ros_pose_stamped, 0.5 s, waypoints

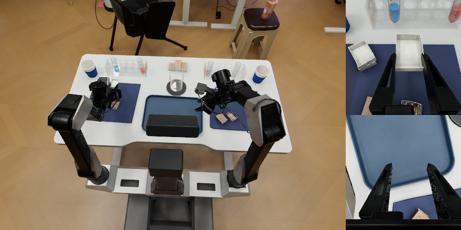R 295 -133 119, 16 59 -79, 96 -29 -2, 46. L 418 294 87, 92 -5 -38, -5 -100 0, 32. Camera -177 -21 909, 47 1 -88, 2 -100 1
right_pose: {position: {x: 0.2949, y: -0.1333, z: 0.1185}, orientation: {x: -0.763, y: -0.560, z: -0.254, w: 0.199}}
right_gripper: {position: 0.0461}
left_pose: {position: {x: 0.4183, y: 0.2936, z: 0.0868}, orientation: {x: 0.830, y: -0.019, z: 0.557, w: 0.014}}
left_gripper: {position: 0.0317}

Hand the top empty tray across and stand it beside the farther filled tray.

right_pose: {position: {x: 0.3046, y: -0.0649, z: 0.1363}, orientation: {x: -0.677, y: -0.644, z: -0.258, w: 0.247}}
right_gripper: {position: 0.0468}
left_pose: {position: {x: 0.3887, y: 0.2214, z: 0.0905}, orientation: {x: 0.811, y: -0.176, z: 0.545, w: 0.121}}
left_gripper: {position: 0.0301}
